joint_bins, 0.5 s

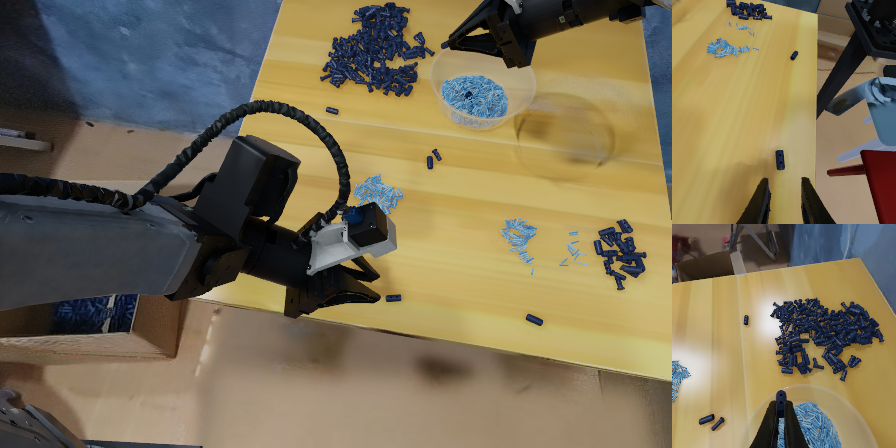R joints 14 133 113 -39 -41 -46, 515 -72 125, 24 73 -64, 95 -31 0, 7. L joints -31 97 35 7 48 37, 213 32 44, -7 -83 -55, -99 -2 15, 24. Camera 37 58 557, 44 3 -90, 4 -100 -1

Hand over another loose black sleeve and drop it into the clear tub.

124 141 147 113 143 123 1 122 135 121 147 123 122 69
